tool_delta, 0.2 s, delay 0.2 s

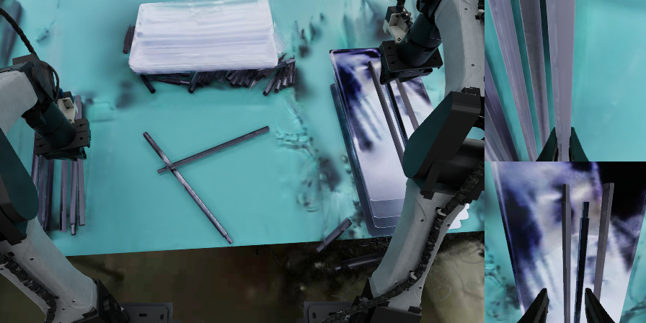R 319 565 463, 3 99 15, 99 -5 10, 37. L -350 675 334, -1 100 -1, 97 1 22, 12. Camera 709, 1 90 43, 100 -1 0

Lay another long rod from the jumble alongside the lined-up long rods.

R500500500500500500501 L505501521499500503488
